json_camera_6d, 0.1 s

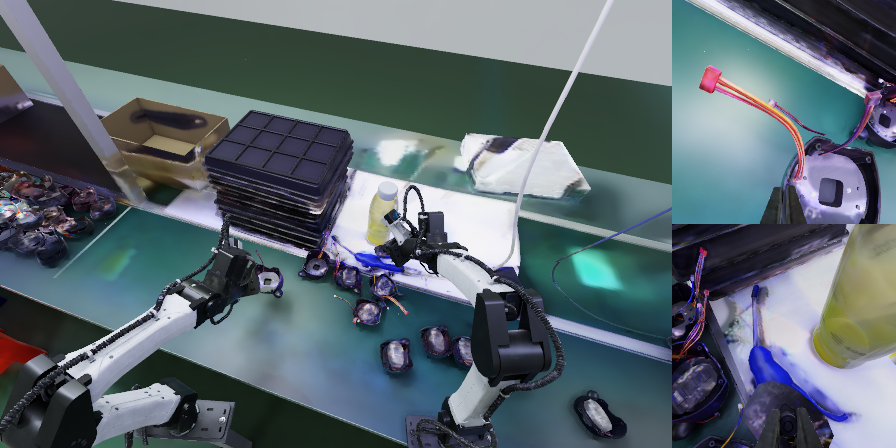R 152 65 909, -50 -2 86, 76 -48 43, 11. L -236 144 824, 5 -3 100, 98 -20 -5, 3. Camera 844, 3 -65 -76
{"right": {"position": [0.152, 0.065, 0.909], "rotation": [-0.410, -0.875, -0.255, 0.760, -0.483, 0.434], "gripper": 0.011}, "left": {"position": [-0.236, 0.144, 0.824], "rotation": [-0.204, -0.979, -0.019, 0.978, -0.203, -0.054], "gripper": 0.003}}

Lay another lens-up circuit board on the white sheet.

{"right": {"position": [0.225, 0.063, 0.917], "rotation": [-0.346, -0.914, -0.213, 0.832, -0.404, 0.380], "gripper": 0.000}, "left": {"position": [-0.261, 0.197, 0.793], "rotation": [-0.121, -0.992, 0.029, 0.988, -0.124, -0.094], "gripper": 0.000}}
